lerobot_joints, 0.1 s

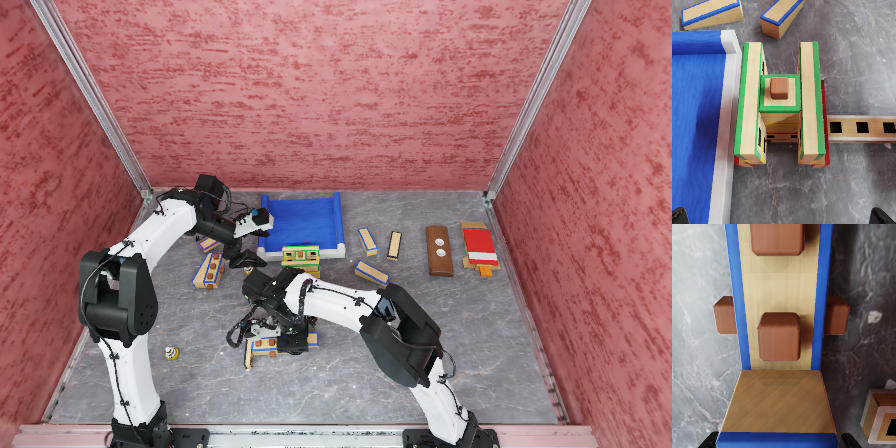R joints 57 121 94 -64 0 -36, 215 31 46, 0 0 -100, 100 5 0, 57. L joints -9 117 99 -60 46 73, 408 119 148, 3 -73 -68, -100 -5 1, 88. Camera -126 -62 893, 64 0 -77, 0 -100 0
{"right_j1.pos": 57.5, "right_j2.pos": 120.6, "right_j3.pos": 94.1, "right_j4.pos": -63.7, "right_j5.pos": 0.1, "right_j6.pos": -35.6, "right_grip.pos": 59, "left_j1.pos": -8.7, "left_j2.pos": 117.1, "left_j3.pos": 99.5, "left_j4.pos": -60.4, "left_j5.pos": 46.4, "left_j6.pos": 73.2, "left_grip.pos": 92}

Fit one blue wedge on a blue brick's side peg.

{"right_j1.pos": 57.5, "right_j2.pos": 120.6, "right_j3.pos": 94.1, "right_j4.pos": -63.7, "right_j5.pos": 0.2, "right_j6.pos": -35.6, "right_grip.pos": 55, "left_j1.pos": -8.7, "left_j2.pos": 117.1, "left_j3.pos": 99.5, "left_j4.pos": -60.4, "left_j5.pos": 46.4, "left_j6.pos": 73.2, "left_grip.pos": 93}
